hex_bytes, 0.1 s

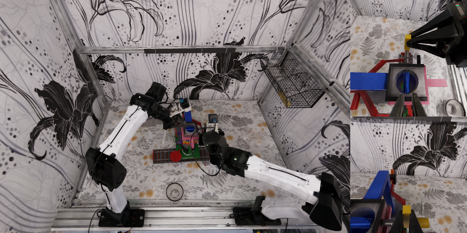R 137 601 443, -5 24 97, 100 -1 5, 9. L 32 591 447, 78 63 2, 7 -6 -100, 12. Camera 897, -1 77 64, 100 1 0

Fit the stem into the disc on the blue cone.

8017FB804800800800FFF8057FB801800800800DE6
